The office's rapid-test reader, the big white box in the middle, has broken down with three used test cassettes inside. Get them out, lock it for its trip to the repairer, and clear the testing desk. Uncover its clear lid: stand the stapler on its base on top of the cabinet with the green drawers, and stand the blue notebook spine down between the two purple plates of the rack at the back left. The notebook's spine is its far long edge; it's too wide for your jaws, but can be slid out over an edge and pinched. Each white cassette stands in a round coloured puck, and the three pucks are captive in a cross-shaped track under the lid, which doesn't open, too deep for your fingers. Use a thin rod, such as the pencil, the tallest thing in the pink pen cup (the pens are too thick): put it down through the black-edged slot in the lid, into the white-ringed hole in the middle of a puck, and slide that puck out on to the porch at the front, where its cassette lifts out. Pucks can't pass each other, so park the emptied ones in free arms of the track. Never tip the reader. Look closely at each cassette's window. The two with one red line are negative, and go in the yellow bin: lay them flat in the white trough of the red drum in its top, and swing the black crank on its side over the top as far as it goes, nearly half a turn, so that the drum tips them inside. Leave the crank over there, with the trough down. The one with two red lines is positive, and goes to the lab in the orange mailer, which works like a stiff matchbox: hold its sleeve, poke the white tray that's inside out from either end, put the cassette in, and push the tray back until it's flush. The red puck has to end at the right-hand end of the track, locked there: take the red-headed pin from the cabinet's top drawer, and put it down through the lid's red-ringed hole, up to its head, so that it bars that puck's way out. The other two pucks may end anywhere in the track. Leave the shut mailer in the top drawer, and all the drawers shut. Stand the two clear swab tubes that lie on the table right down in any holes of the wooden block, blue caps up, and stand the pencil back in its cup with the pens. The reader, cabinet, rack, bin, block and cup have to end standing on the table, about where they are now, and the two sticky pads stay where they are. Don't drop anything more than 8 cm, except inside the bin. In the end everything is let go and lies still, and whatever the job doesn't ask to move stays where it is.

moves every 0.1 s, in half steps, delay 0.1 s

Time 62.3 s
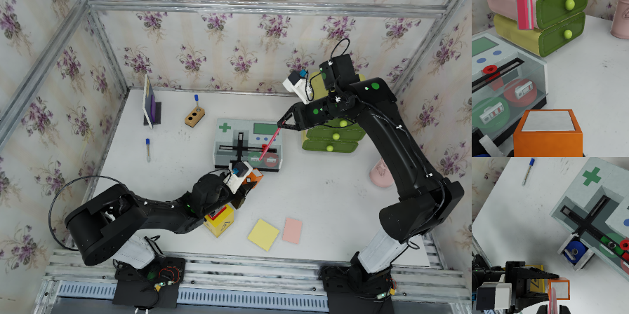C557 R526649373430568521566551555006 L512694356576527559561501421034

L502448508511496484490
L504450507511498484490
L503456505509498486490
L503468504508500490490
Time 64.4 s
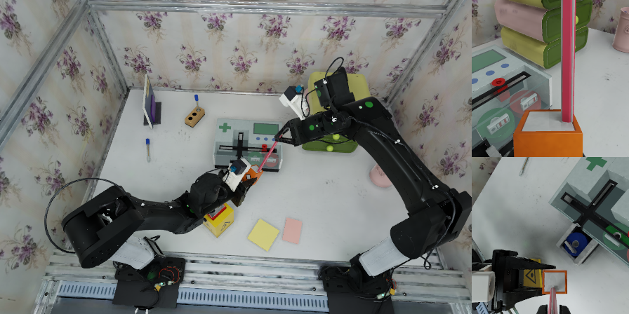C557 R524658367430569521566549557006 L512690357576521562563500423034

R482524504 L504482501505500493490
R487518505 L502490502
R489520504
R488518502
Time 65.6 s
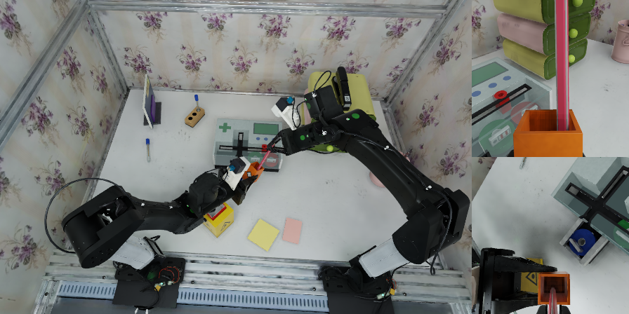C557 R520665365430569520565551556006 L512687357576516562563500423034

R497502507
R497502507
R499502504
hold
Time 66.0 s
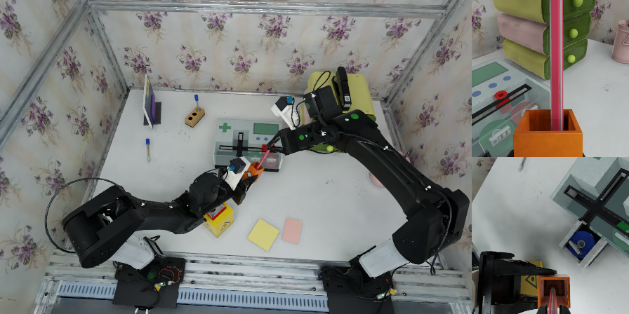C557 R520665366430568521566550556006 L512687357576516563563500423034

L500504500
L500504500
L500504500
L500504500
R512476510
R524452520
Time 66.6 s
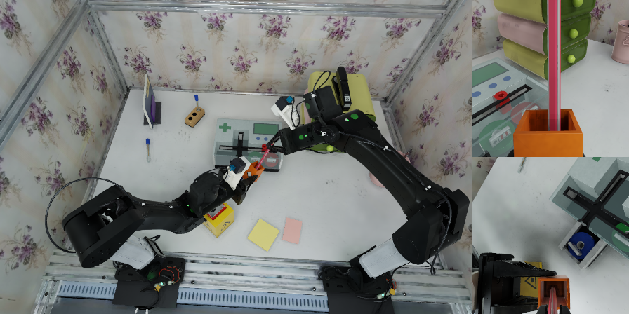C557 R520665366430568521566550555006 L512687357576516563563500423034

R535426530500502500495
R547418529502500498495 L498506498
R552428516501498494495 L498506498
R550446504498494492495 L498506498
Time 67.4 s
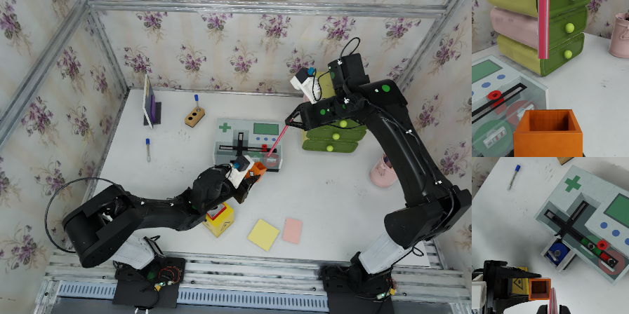C557 R533648374436571530572540557006 L515687358578522559560501420034

R595488485540502465495 L531558500484534552490
R594488491542502463495 L529570494481536557490
R591490498543502463495 L525572491479536557490
R591490504543504463495 L522568489481536557490
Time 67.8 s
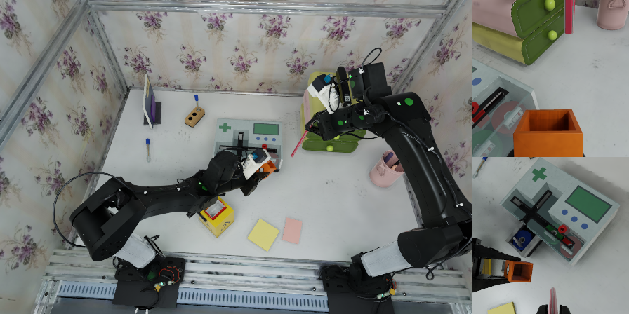C557 R546649371449574543578519560006 L522690361579541547548507413034

R565488507533502473495 L520564486480536555490
R539484511523500483495 L517564484480538555490
R517484513516498491495 L514566481479538555490
R510490510509498494495 L510566480479538555490
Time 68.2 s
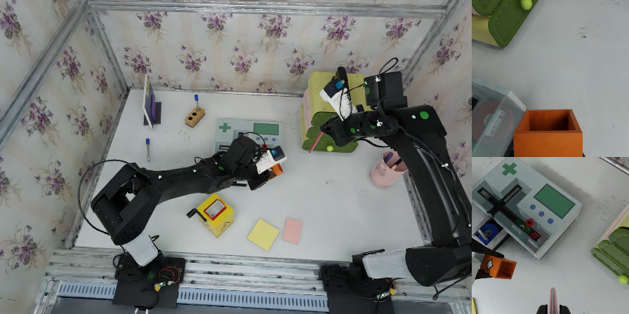C557 R555648370458573554579501561006 L529696363572561532532511406034

R509492506507500496495 L505568474479538555490
R507492505505500497495 L499570474477538556490
R507492503 L496570470477538556490
R504494501 L495572466477540556490
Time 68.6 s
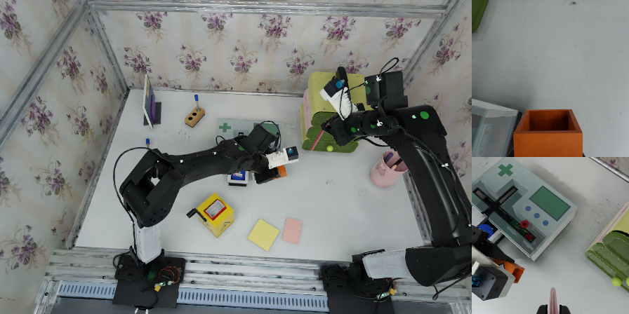C557 R556648371459573555579498561006 L533702365559579518516510402034

R502494500 L489572464477534549490
R500494500 L480570463480528543490
R500494498 L472564465483522536490
R500494498 L474552471486518529490
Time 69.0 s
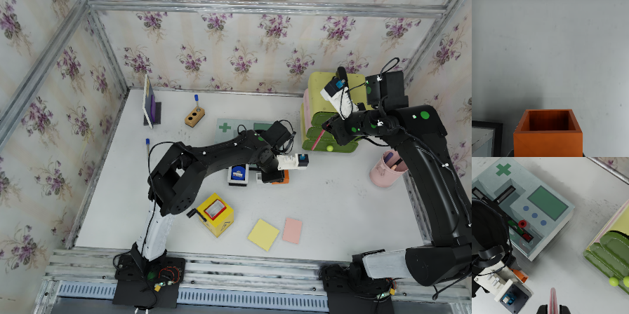C557 R556648372460573555579497561006 L536711364545589504501505400034

R500494498 L477534478490514520490
L480528480491510516490
L482526481492508512490
L484530483494506511490
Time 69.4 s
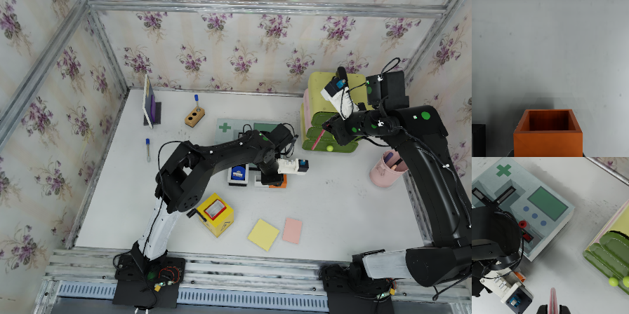C557 R556648371460573556579497561006 L535715363539592500496502400034

L484534483494506509490
L484534483494506509490
L486534482494506509490
L484534481494506509490
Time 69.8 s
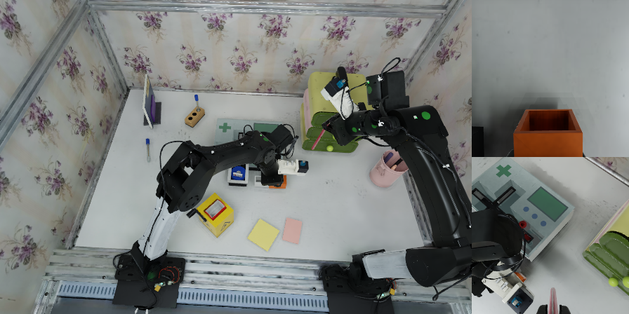C557 R556647371460572556579497561006 L535716363538592500496502400034

L482530481492504510490
L482528481492504510490
L482526481492504510490
L482526481492504510490
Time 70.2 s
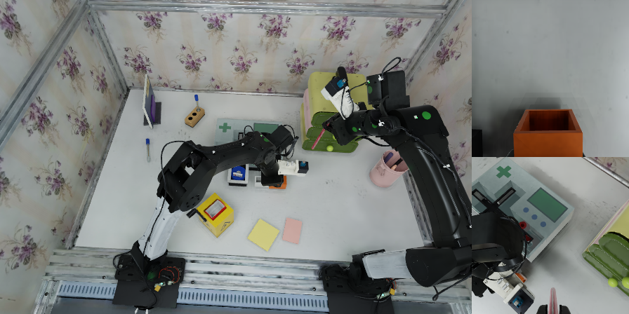C557 R556647371460572556579497561006 L535717363538593500495502400034

L482522481493504507490
L484516483493504507490
L489508488495502505490
L497500495
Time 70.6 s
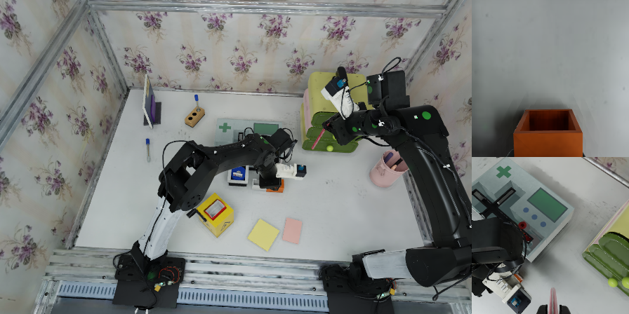C557 R556647371460572556579497561006 L533720362535594497494500400034

L499500494
L499500496
hold
L502498498500500500514
L502498498500500498513
L502498500500500498512
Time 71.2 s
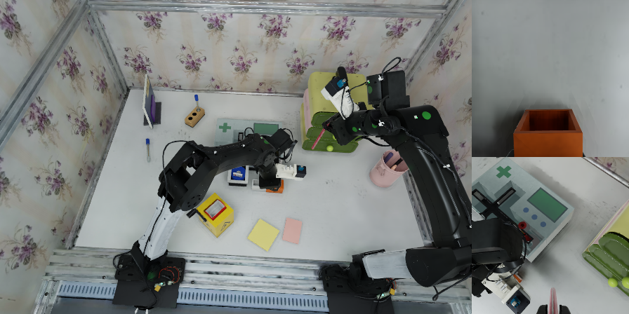C557 R556647371460572556579497561006 L533720361534594497494499400040

L505498503
L503498504
L503498504
L502450502
L500404502
L490390500506484491500
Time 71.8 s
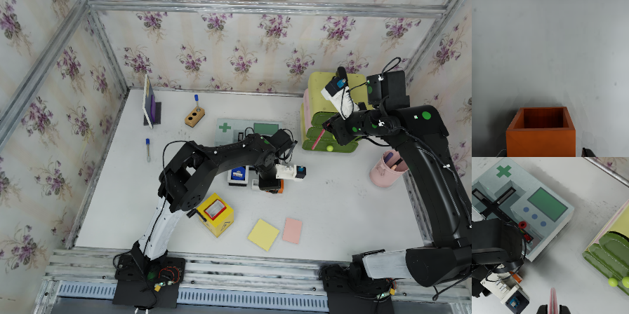C557 R556647371460572556579497561006 L532719361533594495493498400046

L476394495511470484500
L458420486513458481500
L460440496518450478500
L469456508522446477500
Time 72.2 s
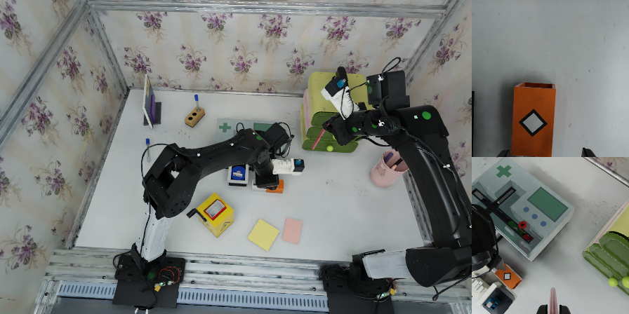C557 R556647371460572556579497561006 L528708358538593501504500400046

L474460513523444475500
L477456519525442472500
L478452521529440470500
L476448523529440470500
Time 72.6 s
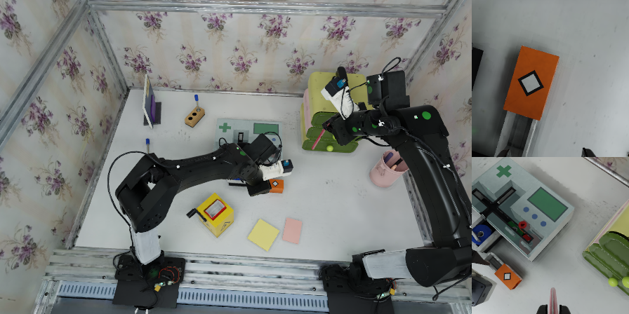C557 R556647371460572556579497561006 L522707355542590516527504404046

L476448523529440470500
L474448524528438468500
L470448522528438468500
L468450523528438468500
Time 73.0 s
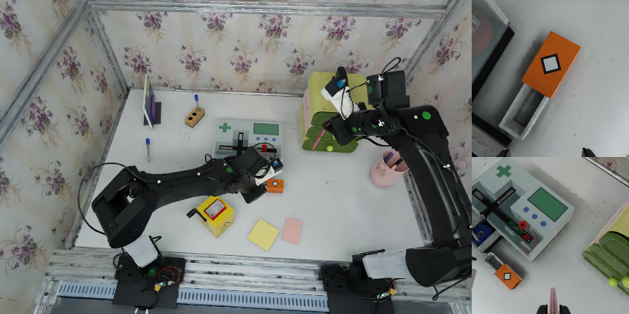C557 R556647371460572556579497561006 L517705353544583533549509413046

L466448523528438468500
L464448524528436468500
L459448520528436468500
L457448519528436468500
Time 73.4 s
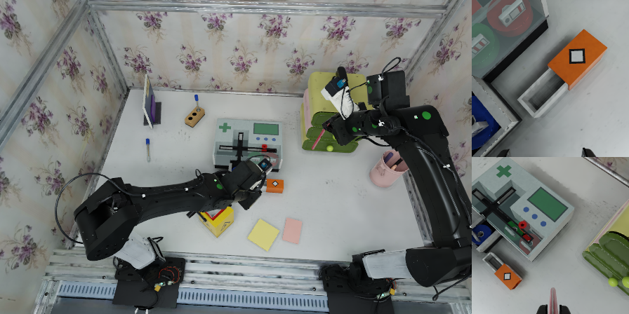C557 R556647371460572556579497561006 L512703352541576551569510429046

L455450519528434468500
L464454522523448473500
L464456522523450475500
L463458520522454475500
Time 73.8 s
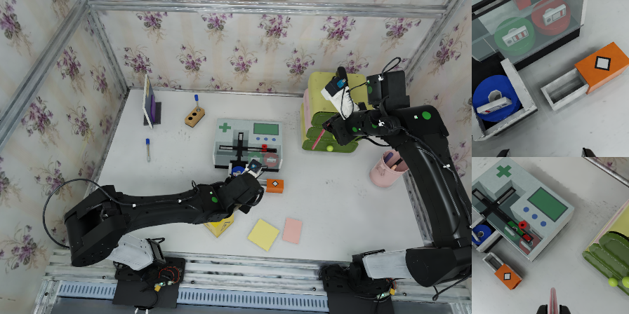C557 R556647371460572556579497561006 L507700352534568565584508447046

L464460513522456477500
L470462514518464480500
L470464514519466482500
L468466513517468482500
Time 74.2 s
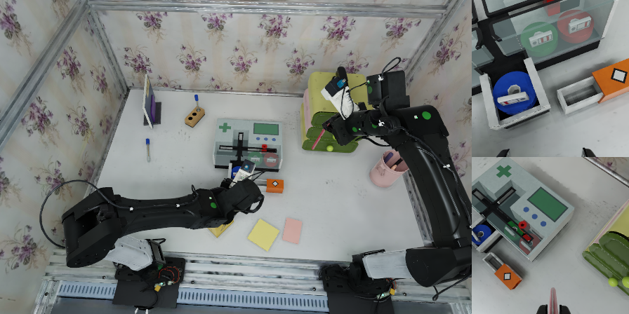C557 R556647371460572556579497561006 L505698352528563572591505459046

L465468509517466482500
L465468509519466482500
L465470509518468486500
L469474510514474489500
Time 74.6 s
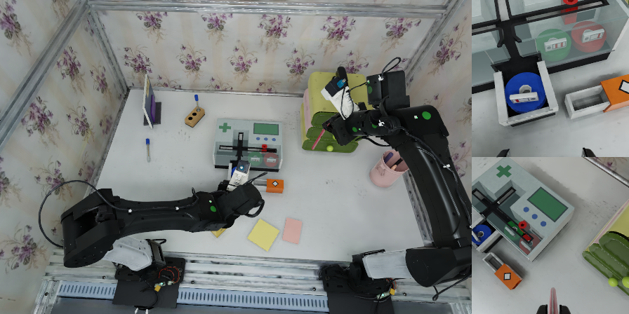C557 R556647371460572556579497561006 L503697352524559577595502469046

L474474511513480491500
L478476511511484494500
L479476508511488494500
L481478508511488496500
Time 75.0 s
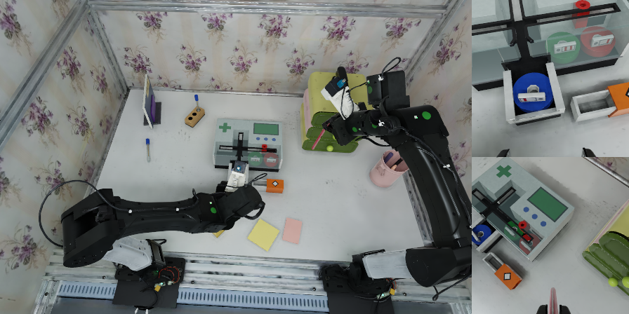C557 R556647371460572556579497561006 L501696352521557579597500474046

L481478508511490496500
L485480507509490496500
L489488506506494499500
L495494505
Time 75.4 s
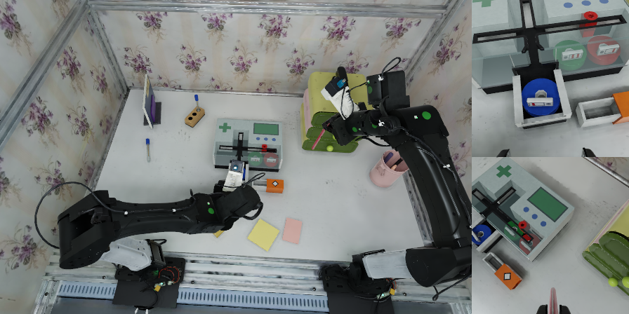C557 R556647371460572556579497561006 L499694353519554582597499477046

hold
hold
hold
hold
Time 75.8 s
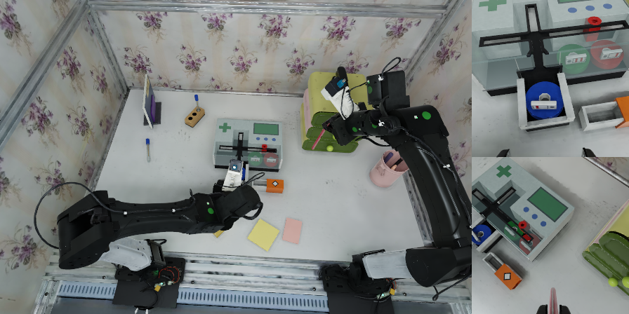C557 R556647371460572556579497561006 L499693353518553583598500479046

L503514526492500502500
L504528552482500504500
L508534558478502504500
L521536561474508503500
L531532555476514501500
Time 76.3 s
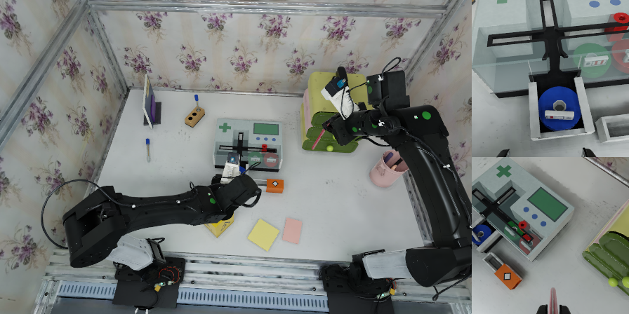C557 R556647371460572556579497561006 L496697360513559580599501483046

L533530554475514499500
L530524537482514500500
L529524521487514498500
L526528509493512497500
